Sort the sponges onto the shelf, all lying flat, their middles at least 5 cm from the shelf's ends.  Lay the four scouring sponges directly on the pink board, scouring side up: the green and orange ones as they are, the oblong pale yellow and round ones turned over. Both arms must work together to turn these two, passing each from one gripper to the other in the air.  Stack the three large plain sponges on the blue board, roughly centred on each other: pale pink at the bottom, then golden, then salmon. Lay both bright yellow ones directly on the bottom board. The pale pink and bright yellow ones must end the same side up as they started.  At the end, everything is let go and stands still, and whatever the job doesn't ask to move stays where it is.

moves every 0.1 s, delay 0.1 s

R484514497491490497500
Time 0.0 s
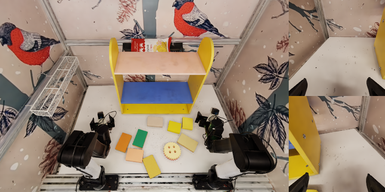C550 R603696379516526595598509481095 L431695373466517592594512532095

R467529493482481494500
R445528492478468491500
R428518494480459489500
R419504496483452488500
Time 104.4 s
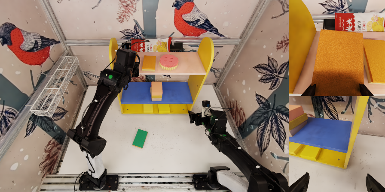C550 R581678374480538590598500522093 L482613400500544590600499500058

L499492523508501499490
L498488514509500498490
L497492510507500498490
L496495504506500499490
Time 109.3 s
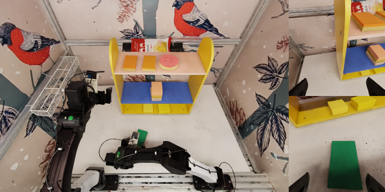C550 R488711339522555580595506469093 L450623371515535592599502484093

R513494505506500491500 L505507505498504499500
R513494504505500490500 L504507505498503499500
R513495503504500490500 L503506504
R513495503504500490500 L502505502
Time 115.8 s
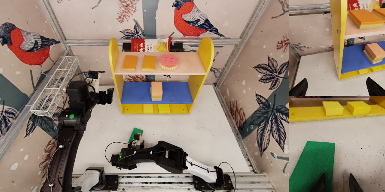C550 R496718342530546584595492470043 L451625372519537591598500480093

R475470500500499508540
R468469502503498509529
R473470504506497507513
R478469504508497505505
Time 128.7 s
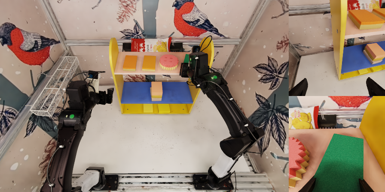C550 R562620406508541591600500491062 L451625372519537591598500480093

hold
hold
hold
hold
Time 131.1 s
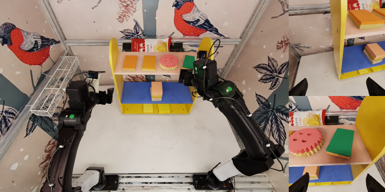C550 R559611384506540592600502493094 L451625372519537591598500480093

R504504495498502498500
R504502495
R503502495
R503501495
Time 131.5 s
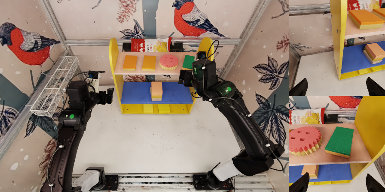C550 R560612384507541591600501492094 L451625372519537591598500480093

R502500496
R503499497
R502498499
hold
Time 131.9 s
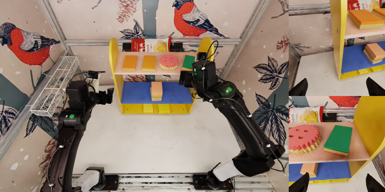C550 R560613382508541591600500491094 L451625372519537591598500480093

hold
hold
hold
hold
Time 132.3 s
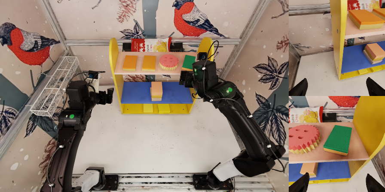C550 R561613382508541591600500491094 L451625372519537591598500480093

hold
hold
hold
hold
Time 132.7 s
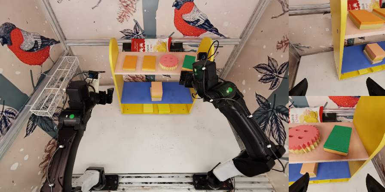C550 R561613382508541591600500491094 L451625372519537591598500480093

hold
hold
hold
hold
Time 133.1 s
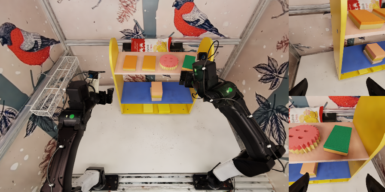C550 R561613382508541591600500491094 L451625372519537591598500480093

done
